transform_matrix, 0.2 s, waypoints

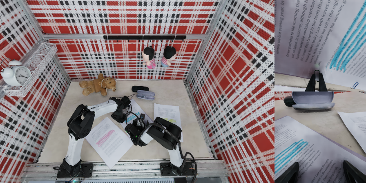R 318 -108 13, 88 -23 -42, -26 -97 -1, 79. L 317 58 14, 0 0 -100, -55 -83 0, 7. Camera -112 -52 899, 63 -2 -78, -2 -100 1
right matrix: 0.402 -0.258 0.878 0.318 -0.116 -0.966 -0.231 -0.108 0.908 -0.009 -0.419 0.013; gripper: 0.079
left matrix: 0.832 -0.554 0.001 0.317 -0.554 -0.832 -0.004 0.058 0.003 0.003 -1.000 0.014; gripper: 0.007

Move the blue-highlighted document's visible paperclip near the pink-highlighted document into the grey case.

right matrix: 0.458 -0.233 0.858 0.312 -0.104 -0.972 -0.208 -0.106 0.883 0.006 -0.470 -0.001; gripper: 0.078
left matrix: 0.832 -0.554 -0.035 0.307 -0.553 -0.832 0.030 0.067 -0.046 -0.006 -0.999 0.026; gripper: 0.000
